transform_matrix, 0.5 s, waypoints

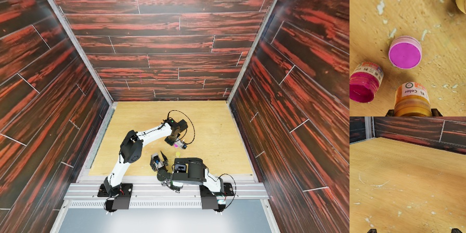R 195 65 85, 92 38 -7, 39 -91 12, 62. L 305 -34 60, 16 7 -98, -80 59 -9, 31. Camera -112 -56 884, 62 0 -79, 0 -100 0
right matrix: 0.015 0.389 0.921 0.195 0.134 -0.914 0.384 0.065 0.991 0.117 -0.066 0.085; gripper: 0.062
left matrix: -0.572 -0.804 0.163 0.305 -0.806 0.588 0.070 -0.034 -0.152 -0.091 -0.984 0.060; gripper: 0.031

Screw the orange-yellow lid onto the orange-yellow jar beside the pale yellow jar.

left matrix: -0.549 -0.828 0.110 0.293 -0.831 0.556 0.037 -0.042 -0.092 -0.072 -0.993 0.058; gripper: 0.018
